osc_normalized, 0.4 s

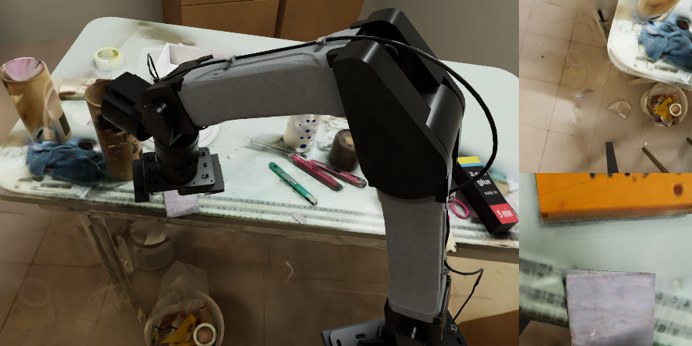R 297 -17 47, 22 0 -98, 1 -100 0, 87. L 273 335 315, 47 -2 -88, -2 -100 1, 92. Camera -87 -5 555, 61 -24 -76, -23 -97 11

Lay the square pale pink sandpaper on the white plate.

[0.010, 0.006, -0.073, -0.007, 0.001, 0.043, -0.91, 0.000, 0.000, 0.000, 0.000, 0.000, 0.000, -1.00]
